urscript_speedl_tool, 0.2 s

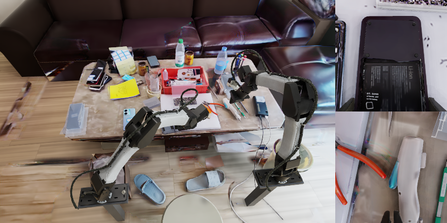R 373 821 768, -24 95 21, 93 16 34, 6. L 85 868 660, -13 77 62, 98 1 20, 74. Camera 901, 0 76 65, 100 0 0

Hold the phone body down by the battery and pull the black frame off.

speedl(in_tool([0.013, -0.138, 0.036, 0.36, -0.18, -0.04]), a=5) # right
rq_move(255) # right
speedl(in_tool([0.000, 0.000, 0.000, 0.00, 0.00, 0.00]), a=5) # left
rq_move(165) # left
